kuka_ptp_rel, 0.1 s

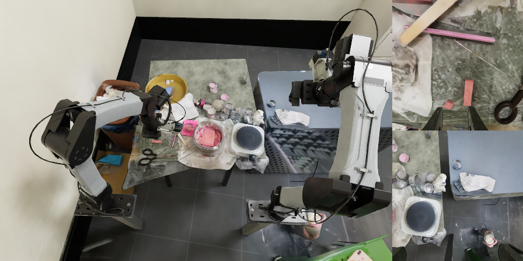R joints -12 76 98 -84 -6 -10, 273 -348 306, 48 0 -88, 1 -100 0, 92. L joints -29 99 65 -51 -1 61, 279 155 44, 8 -2 -100, -100 1 -8, 28. Camera -166 -30 821, 52 2 -86, 4 -100 0

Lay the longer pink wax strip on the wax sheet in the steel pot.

L: PTP_REL {A1 0.00, A2 0.04, A3 -0.02, A4 0.06, A5 0.00, A6 0.02}
L: GRIP(28.3)
